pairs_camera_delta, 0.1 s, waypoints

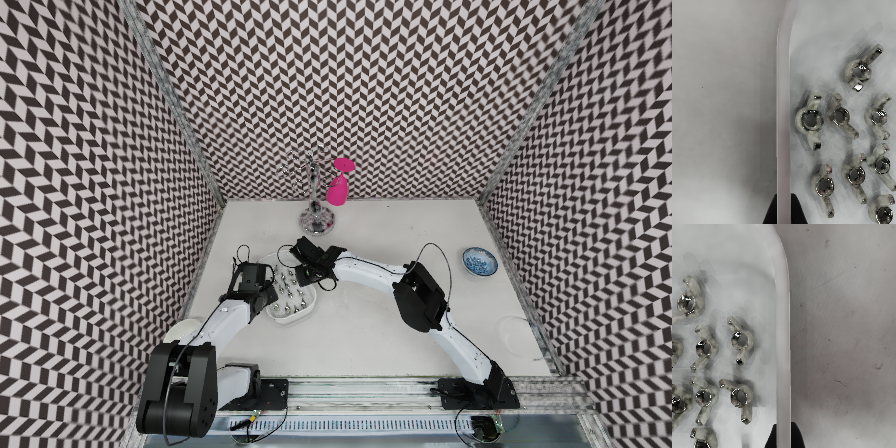R -103 176 938, -36 30 88, 88 -21 43, 4. L -237 229 891, -8 16 98, 88 -45 14, 4. Camera 885, -1 -63 -78

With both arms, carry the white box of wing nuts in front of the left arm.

R: position x=+3 y=+3 z=+14 rotation rx=+2.3 ry=+1.6 rz=+0.2 grip=-4 | L: position x=+2 y=+1 z=+9 rotation rx=+0.8 ry=+1.1 rz=-0.6 grip=-4
